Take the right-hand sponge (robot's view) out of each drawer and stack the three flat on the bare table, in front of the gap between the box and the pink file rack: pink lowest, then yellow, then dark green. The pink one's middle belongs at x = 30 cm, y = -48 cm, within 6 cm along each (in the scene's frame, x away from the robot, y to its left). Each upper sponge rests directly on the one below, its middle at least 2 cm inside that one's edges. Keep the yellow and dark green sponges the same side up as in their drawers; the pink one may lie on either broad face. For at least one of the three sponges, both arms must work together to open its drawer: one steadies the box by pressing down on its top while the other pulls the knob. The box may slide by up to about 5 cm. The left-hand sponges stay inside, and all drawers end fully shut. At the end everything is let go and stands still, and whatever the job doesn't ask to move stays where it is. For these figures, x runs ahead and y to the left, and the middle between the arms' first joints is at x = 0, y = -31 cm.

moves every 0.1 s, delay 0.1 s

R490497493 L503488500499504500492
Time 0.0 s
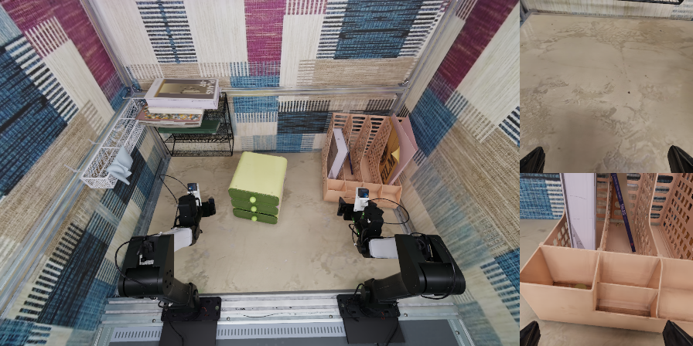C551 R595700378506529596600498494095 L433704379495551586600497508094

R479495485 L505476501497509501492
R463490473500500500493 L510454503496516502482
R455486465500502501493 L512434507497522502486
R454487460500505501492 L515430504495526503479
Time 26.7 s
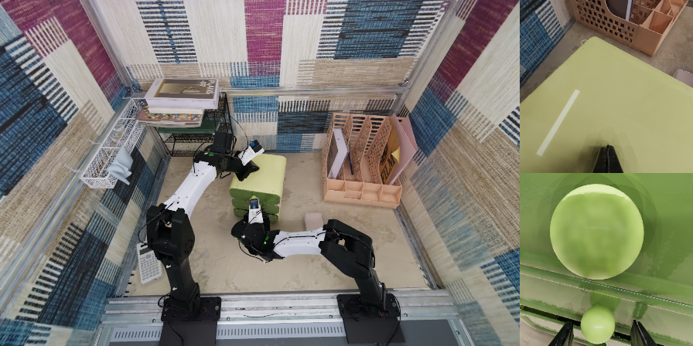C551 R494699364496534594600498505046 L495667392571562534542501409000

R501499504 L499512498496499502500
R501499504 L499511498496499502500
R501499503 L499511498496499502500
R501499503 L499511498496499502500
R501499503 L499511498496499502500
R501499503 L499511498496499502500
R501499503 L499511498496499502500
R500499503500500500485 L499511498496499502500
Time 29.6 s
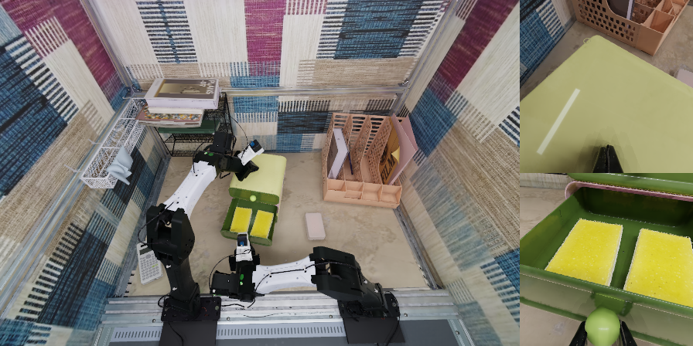C551 R485699330496536593600499504023 L494667392570563534543501410000

R506497487 L501511498496500501500
R506497488 L501511498496500501500
R505497490 L500511498496500502500
R505497494 L500511498496500502500
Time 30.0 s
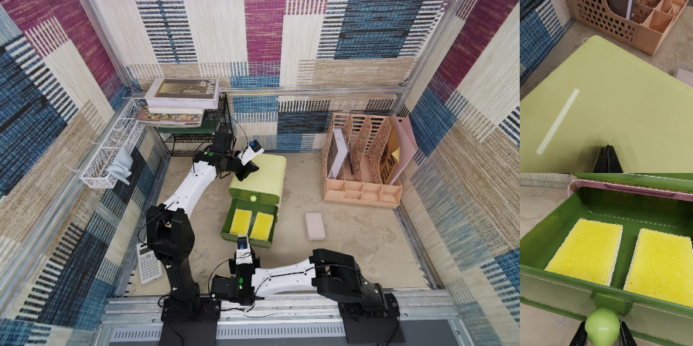C551 R485699327495536593600499505023 L494667392570563533543500410000

R505497498 L500511498497500502500
R504497501 L501511498497499502500
R504497502 L501511499497500501500
R504497502 L500511499497499502500
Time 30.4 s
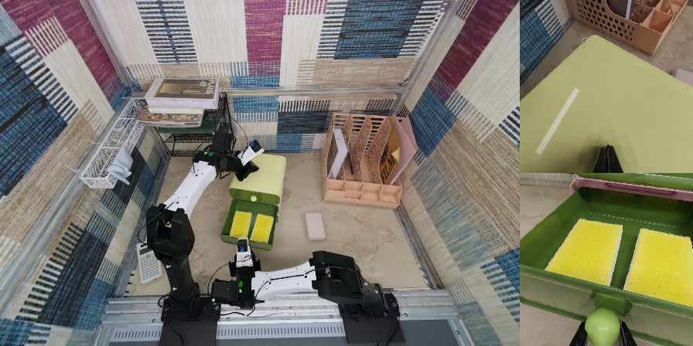C551 R485699326495535593600499506023 L494667392570563533543500410000

R504497502 L500511499497499502500
R504497502 L500512499497500502500
R503497501 L500511499497499502500
R503497501 L500511499497499502500
R502497501 L500511499497499502500
R502497501 L500511499497499502500
R502497501 L500511499497499502500
R501497501 L500511499497499502500
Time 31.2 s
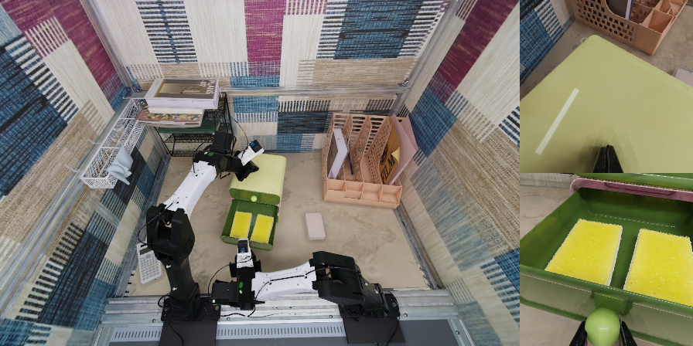C551 R486699326495535594600499506023 L494667391570563533543500410000

R501497501 L499511499497499502500
R501497502 L499511499497499502500
R501497501 L500512499497499502500
R501498501 L500511499497499502500
R500498501 L500511499497499502500
R500498501 L499511499497499502500
R500498501500500500514 L500511499497499502500
R500498501500500500514 L500511499497499502500
R499498501500500500512 L500511499497499502500
R495504499497500502500 L499511499497499502500
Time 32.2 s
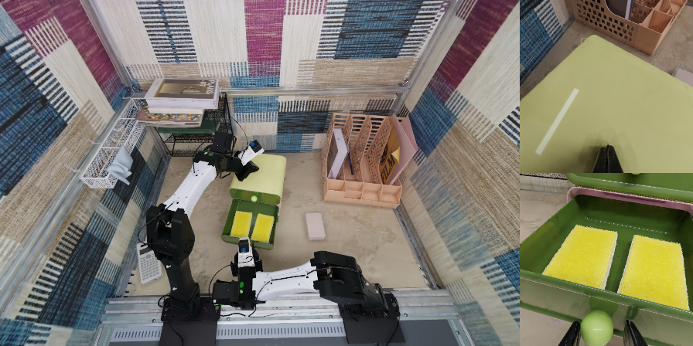C551 R487696327497531595600497505036 L494667391570563533543500410000

R494509498496499502500 L499511499497499502500
R493510497496499502500 L500511499497499502500
R492506491491499502500 L500511499497499502500
R491503486486499501500 L500511499497499502500
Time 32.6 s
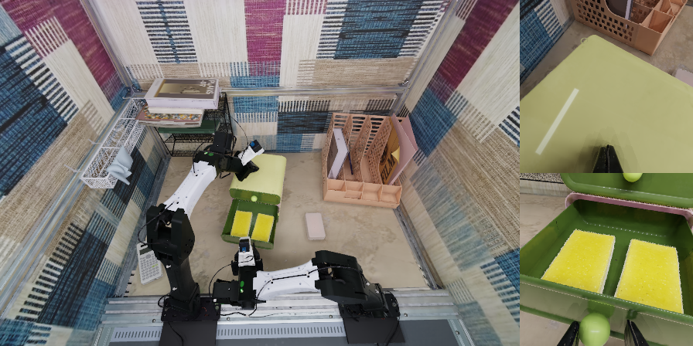C551 R487696327497532595600497504036 L494667391570563533543500410000

R493494480480499500507 L500511499497499502500
R498489476476499498507 L500511499497499502500
R510480480472499495513 L500511499497499502500
R519470484471499495510 L499511499497499502500
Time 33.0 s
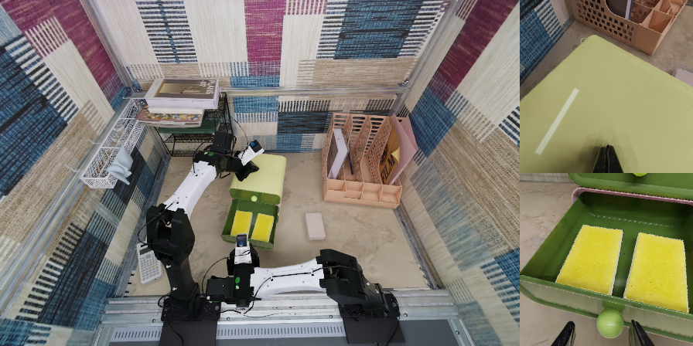C551 R484691323496548588600501504047 L494667391570563533543500410000

R527466497470501495512 L499511499497499502500
R530468509470503496507 L499511499497499502500
R531487528472507494507 L500511499497499502500
R530505537473509492500 L500511499497499502500
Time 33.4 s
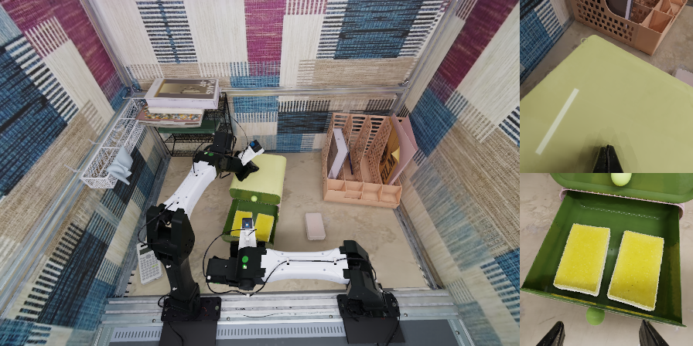C551 R491678328500568573600503497060 L494667391570563533543500410000

R526520540473509492506 L500511499497499502500
R521526539474509492500 L500511499497499502500
R512541526477508493508 L500511499497499502500
R506552512480507494506 L499511499497499502500
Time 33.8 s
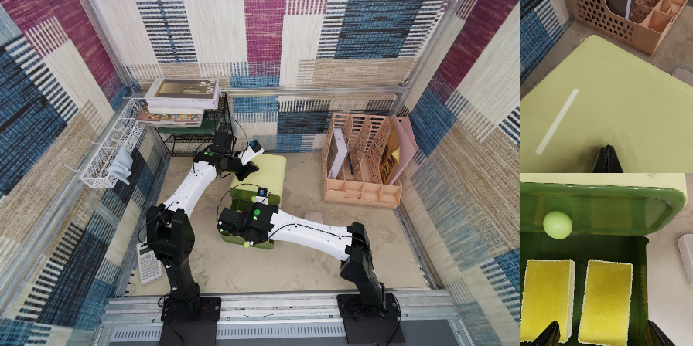C551 R500678344511580559598500481067 L494667391570563533543500410000

R502556498484506495509 L499511499497499502500
R497554491487505498506 L500511499497499502500
R495542490491503499500 L500511499497499502500
R493530492493502500500 L500511499497499502500
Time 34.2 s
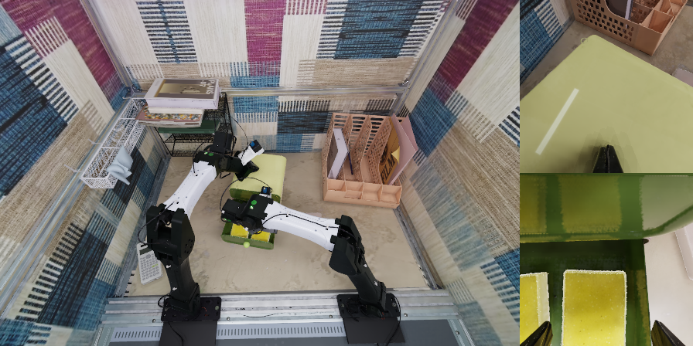C551 R503691347520586547596492474077 L494667391570563533543500410000

R492520494495501501500 L499511499497499502500
R493516494496500501500 L500511499497499502500
R494516495496500500500 L500511499497499502500
R495516494496500500500 L500511499497499502500
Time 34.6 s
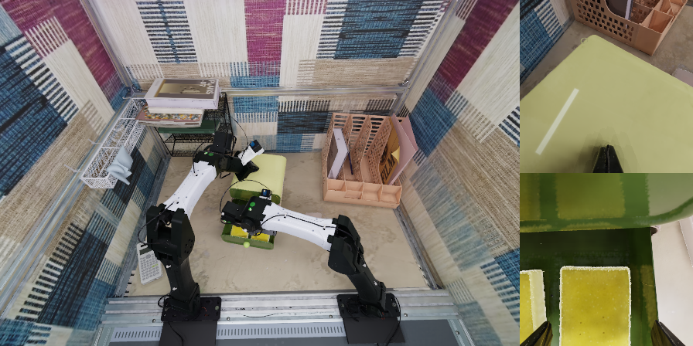C551 R502693347518587546596494473077 L494667391570563533543500410000

R497515494496500499500 L499511499497499502500
R498511495497500499500 L499511499497499502500
R499505498 L500511499497499502500
L500511499497499502500
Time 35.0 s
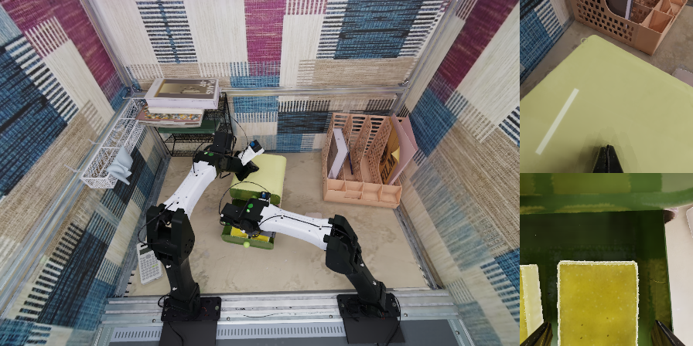C551 R502696346519588543596492473077 L494667391570563533543500410000

L500511499497499502500
L499511499497499502500
L499512499497499502500
R499506500500499500500 L500512499497499502500
R498513501500498500500 L500511499497499502500
R497517501 L500511499497499502500
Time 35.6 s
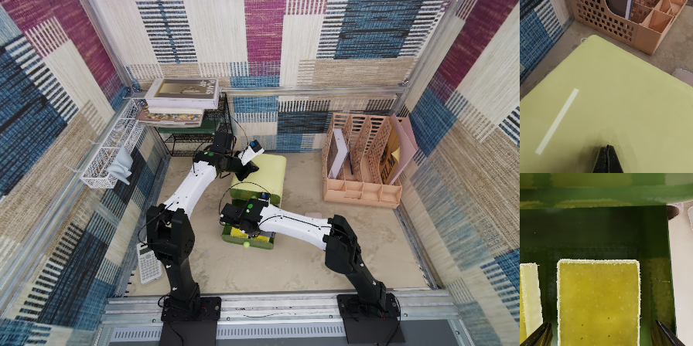C551 R502697345519588543596492473077 L494667391570563533543500410000

R496516501 L499511499497499502500
R494513502 L499511499497499502500
R494514502 L500511499497499502500
R496511501 L500511499497499502500
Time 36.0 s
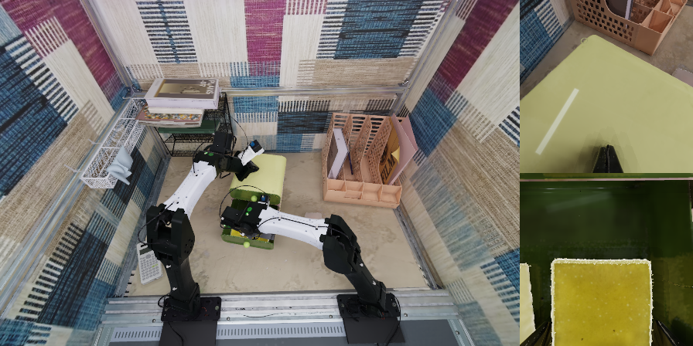C551 R501702346519588543596493473077 L494667391570563533543500410000

R498507501 L500511499497499502500
R499503500500498500481 L499511499497499502500
R499503500500498499481 L499511499497499502500
R500503499500498499489 L500512499497499502500
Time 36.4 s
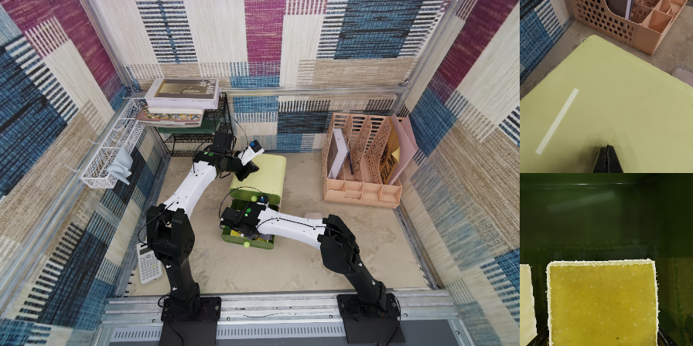C551 R500703346518588544596494473059 L494667391570563533543500410000

R502502499 L500511499497499502500
R502502499 L500511499497499502500
R502502499 L500511499497499502500
R502488498500496498500 L500511499497499502500
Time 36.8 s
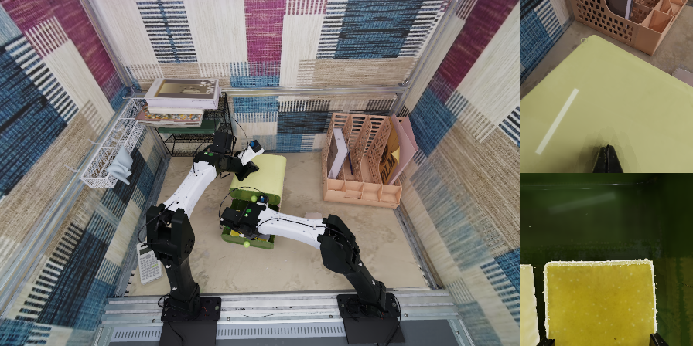C551 R500703346518588545596494474058 L494667391570563533543500410000

R501475497501494498500 L499511499497499502500
R501456497502492499500 L499511500497499502500
R500438496504490500500 L500511499497499502500
R508428495506489502500 L500511499497499502500
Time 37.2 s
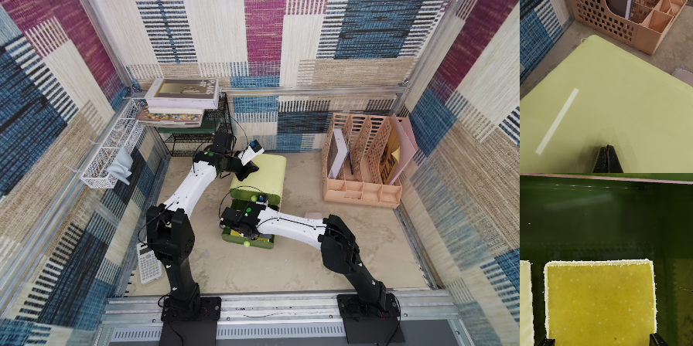C551 R500700346519587545597489480058 L494667391570563533543500410000

R520425494507488503500 L500511499497499502500
R544439491505490502500 L499511499497499502500
R561458491504492502500 L500511499497499502500
R568475491502494501500 L500511499497499502500
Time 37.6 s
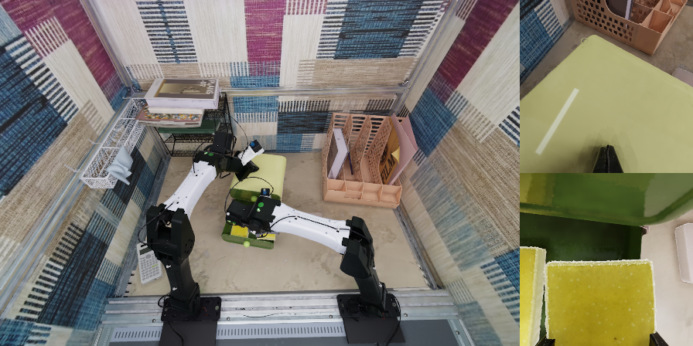C551 R508686342514587547599490490058 L494667391570563533543500410000

R564482495502495504500 L500511499497499502500
R558483497502495506500 L499511499497499502500
R556484495502494507500 L499511499497499502500
R555490499502494508500 L500511499497499502500
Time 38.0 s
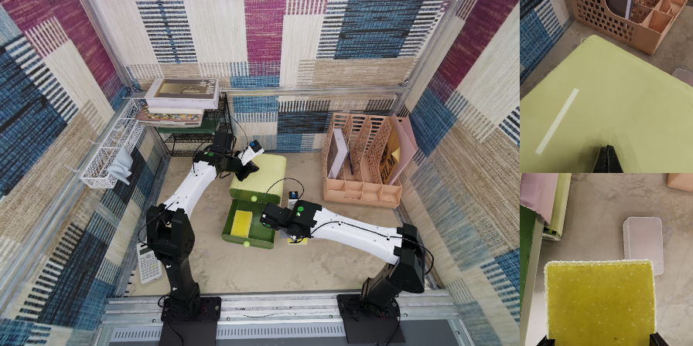C551 R536684337514588545599486496058 L494667391570563533543500410000

R554497503501494507500 L500511499497499502500
R543513516501495506500 L500511499497499502500
R529526527502494506500 L500511499497499502500
R514537537503494506500 L500511499497499502500
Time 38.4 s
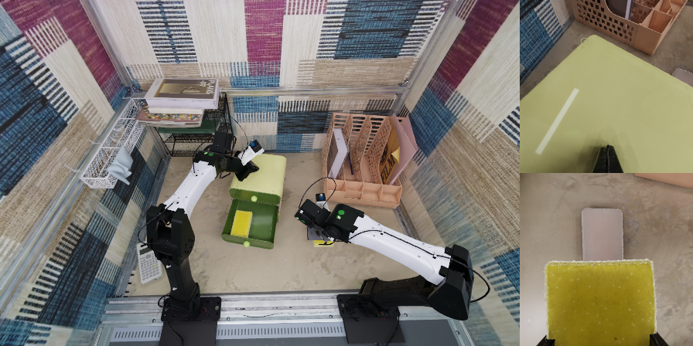C551 R556690338513590542599486497058 L494667391570563533543500410000

R505540544505494507500 L499511499497499502500
R496530546508494508500 L499511499497499502500
R492524545509495508500 L499511499497499502500
R488507535509495508500 L500511499497499502500
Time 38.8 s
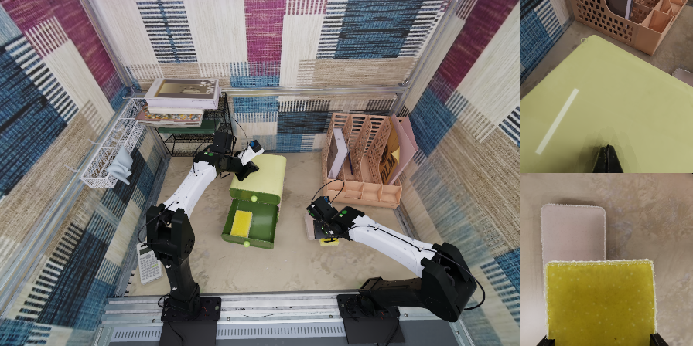C551 R563705345513591539599486500058 L494667391570563533543500410000

R486495526509497508500 L500511499497499502500
R486487519509498507500 L500511499497499502500
R489487514507499506500 L500511499497499502500
R492488511506500505500 L500511499497499502500
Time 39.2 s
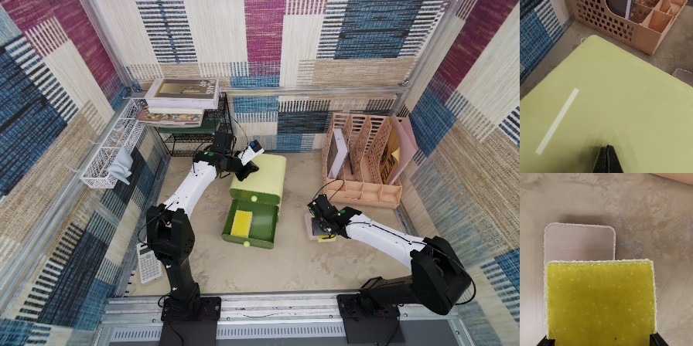C551 R561708350509590542599489503058 L494667391570563533543500410000

R493489510505500505500 L499512499497499502500
R494490509505501504500 L499511499497499502500
R496490507504501503500 L500511499497499502500
R497491506503501503500 L500512499497499502500
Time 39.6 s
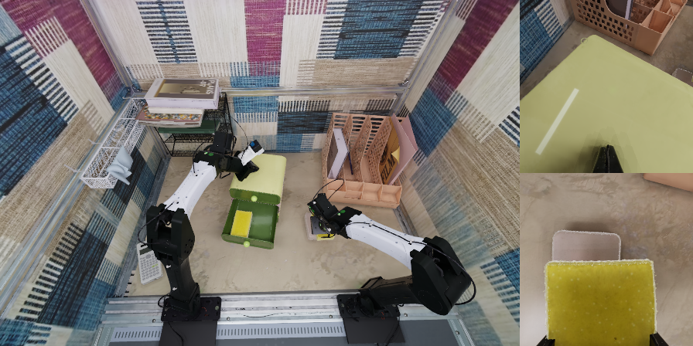C551 R560708352507589544600491503058 L494667391570563533543500410000

R498492504503501502500 L500511499497499502500
R498494504 L499511499497499502500
R498496503 L500511499497499502500
R499497502 L500511499497499502500
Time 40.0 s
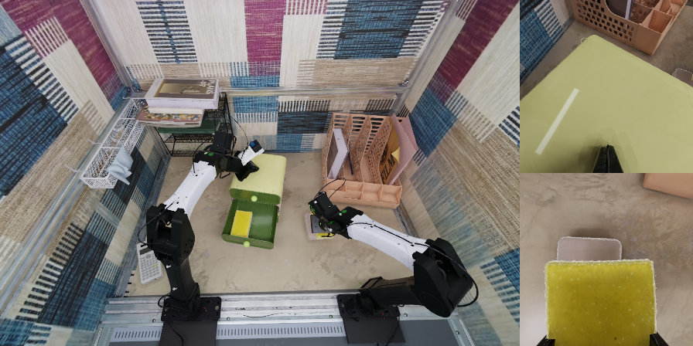C551 R560706353505589546600492503058 L494667391570563533543500410000

L500512499497499502500
L499511499497499502500
L499512499497499502500
L500511499497499502500
R498510504 L500511499497499502500
R496519510500502500500 L500511499497499502500
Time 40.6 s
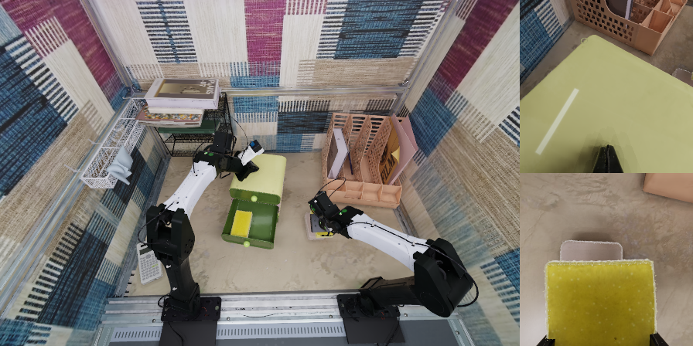C551 R559705353505588547600493502058 L494667391570563533543500410000

R494528513 L500511499497499502500
R495535514499503499500 L500511499497499502500
R498532509500503499500 L499511499497499502500
R502528504 L499511500497499502500
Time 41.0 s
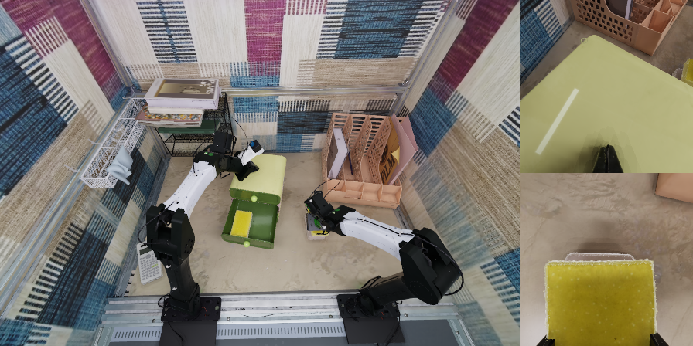C551 R556712358505588547600494501058 L494667391570563533543500410000

R505520499 L499511499497499502500
R505515498 L500511499497499502500
R506512498498501498529 L500511499497499502500
R507513496498501497529 L500511499497499502500
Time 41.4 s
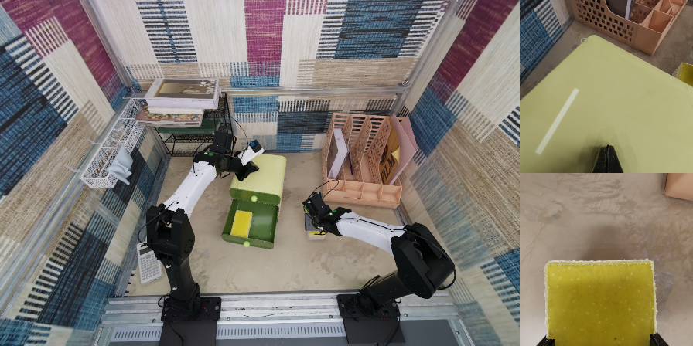C551 R555714359504587549600495500071 L494667391570563533543500410000

R507513495497501497516 L500511499497499502500
R507513494497501497500 L499511499497499502500
R507512494497501497500 L500511499497499502500
R506508496498501498500 L500511499497499502500
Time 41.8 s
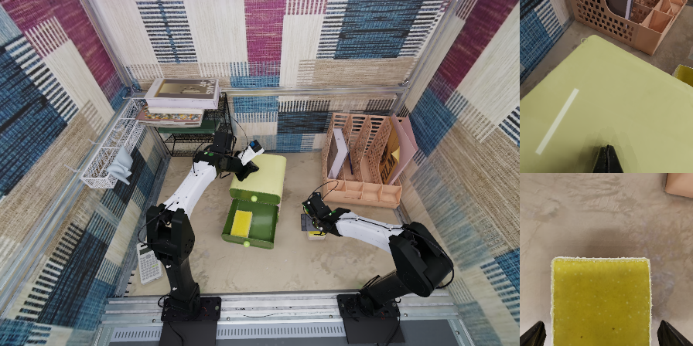C551 R557717358506588547600494500086 L494667391570563533543500410000

R501494487 L500511499497499502500
R498481477 L499511499497499502500
R494467460 L499511499497499502500
R492455448 L500512499497499502500
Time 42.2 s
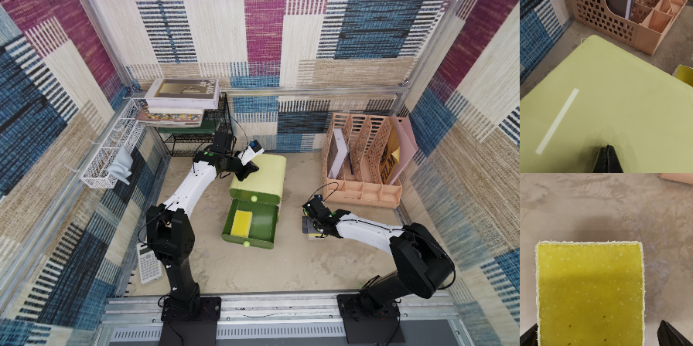C551 R556714353506588547600493499086 L494667391570563533543500410000

R481462442503499500500 L500511499497499502500
R474473441506501499500 L500511499497499502500
R463483445510501500500 L500511499497499502500
R460486450513503501500 L499511499497499502500
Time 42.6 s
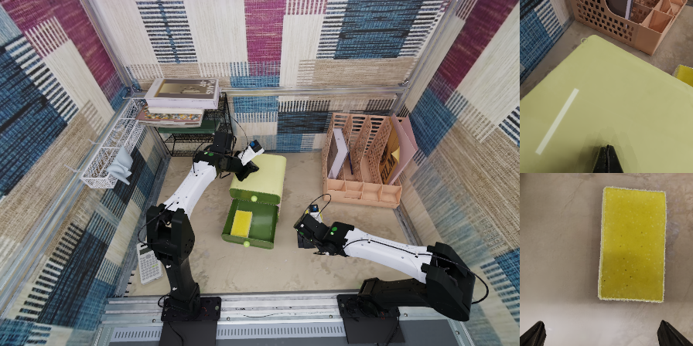C551 R545705334502585552600494507086 L494667391570563533543500410000

R458485457516505503500 L499511499497499502500
R456484459518506504500 L500511499497499502500
R454483461519506505500 L500511499497499502500
R453482462519506506500 L500511499497499502500
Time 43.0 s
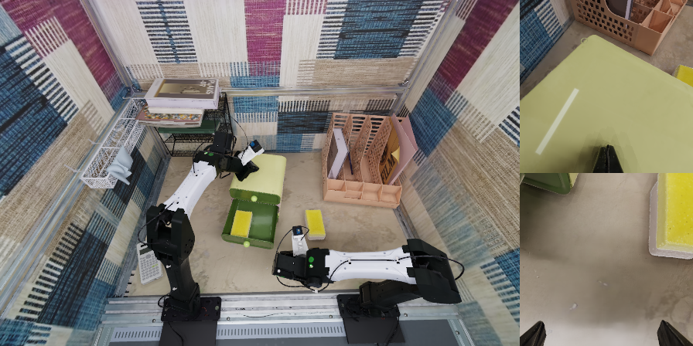C551 R527704318498577564599495509086 L494667391570563533543500410000

R450482472520505506492 L499511499497499502500
R446482481521504505492 L500511499497499502500
R443482498521504503482 L500511499497499502500
R440482510520503501486 L500511499497499502500
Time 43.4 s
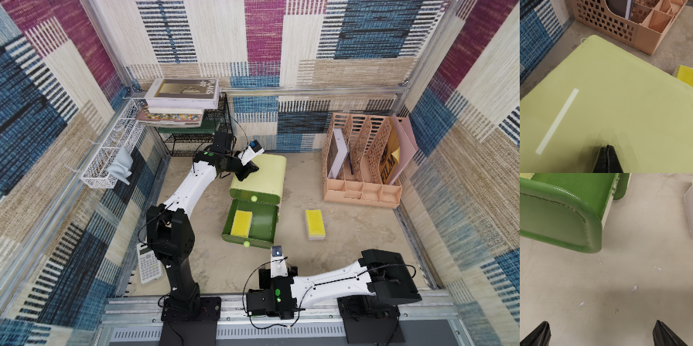C551 R507703310496565576600500506073 L494667391570563533543500410000

R441482519519502500479 L499511499497499502500
R442482523519500499486 L499511499497499502500
R464484536516500497490 L500511499497499502500
R484486546512499494500 L500511499497499502500
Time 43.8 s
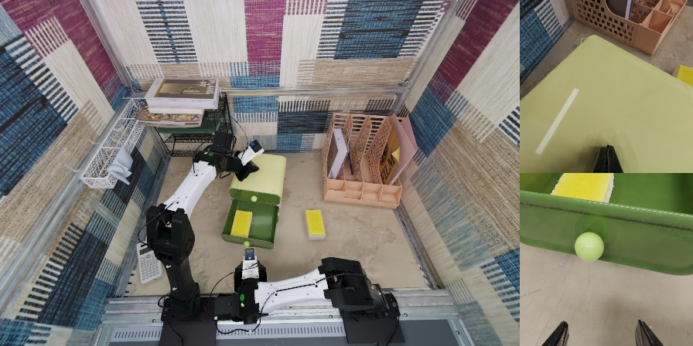C551 R488702314494555584600504504052 L494667391570563533543500410000

R502487556511499494500 L500511499497499502500
R507489561511498495500 L500511499497499502500
R509486562511497497500 L499512499497499502500
R504478564512496500500 L499511499497499502500
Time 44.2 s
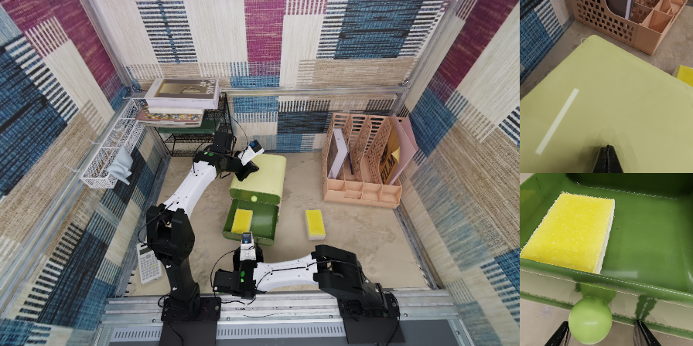C551 R490705334500547588600497502050 L494667391570563533543500410000

R502474566513496502500 L500512499497499502500
R502475568514496502500 L500512499497499502500
R501475562511496502500 L500511499497499502500
R500475557508497502500 L499511499497499502500
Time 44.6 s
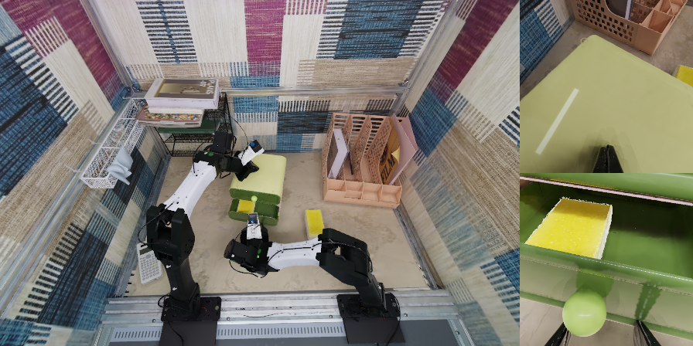C551 R494704355499539592600497503050 L494667391570563533543500410000

R498476544506496501500 L499511499497499502500
R495480533504496501500 L500511499497499502500
R492485517502495501500 L500511499497499502500
R492486513502496503500 L500511498496500501500
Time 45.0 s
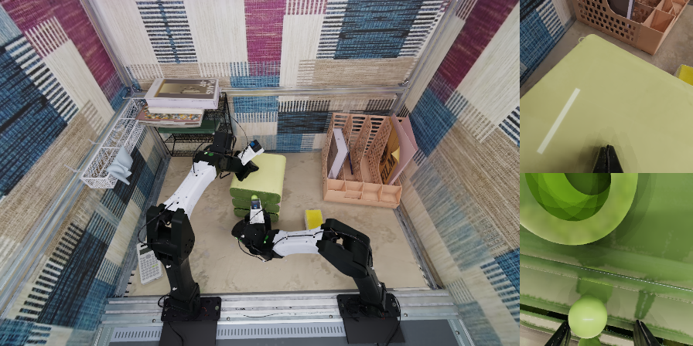C551 R495702365498537593600495504050 L494667392570563534543501410000

R492491499502498504500 L500511498496500501500
R490496484502499504500 L500511497496500501500
R492517479502499504500 L501511497496500501500
R494538476502499503500 L501511497496500501500
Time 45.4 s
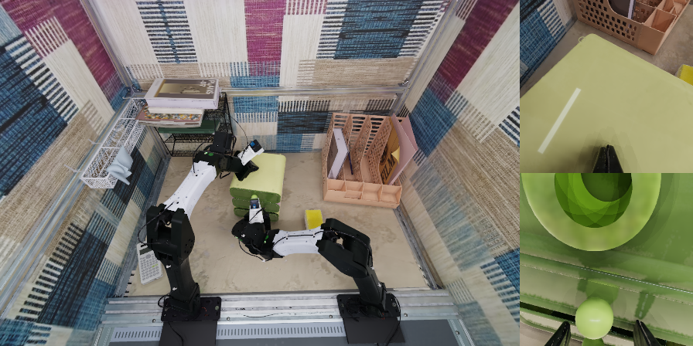C551 R494702364497535593600497504050 L494667392570563534543501410000

R497549487 L501511497496500501500
R499549503 L500511497496500501500
R499525516501500503495 L500511497496500501500
R497504522502500505495 L500511497496500501500
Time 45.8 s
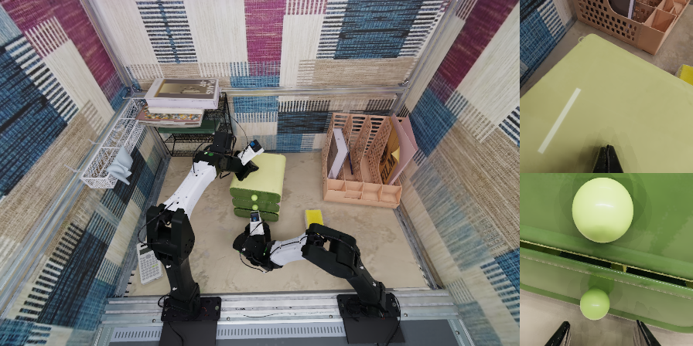C551 R495719361497536593600494505048 L494667392570563534543501410000

R496494517501499504500 L501511497496500501500
R492495508501498503500 L501511497496500501500
R492495503501498502500 L501511497496500501500
R492495503501498502500 L501511497496500501500
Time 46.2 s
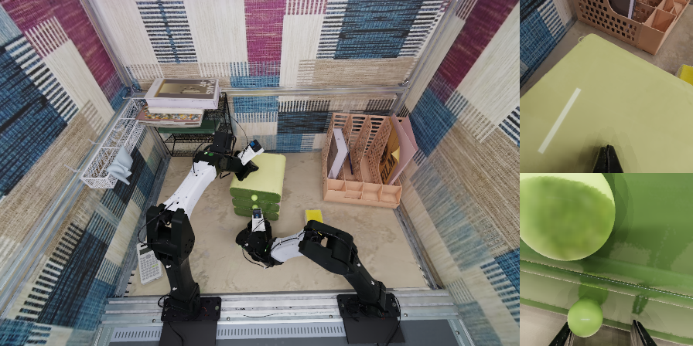C551 R496719364498536593600496504045 L494667392570563534543501410000

R492495503501498502500 L500511497496500501500
R492495503501498502500 L500511497496500501500
R492495503501498502500 L500511497496500501500
R493496503 L501511497496500501500
R495496502 L501511497496500501500
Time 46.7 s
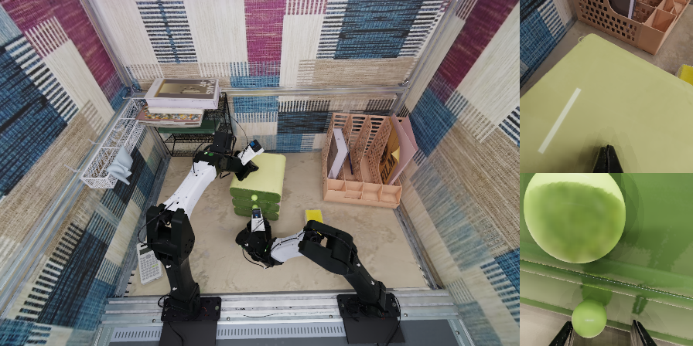C551 R495718365496535594600497505045 L494667392570563534543501410000

R496497502 L501511497496500501500
R497498502 L500511497496500501500
R499498501 L500511497496500501500
L501511497496500501500
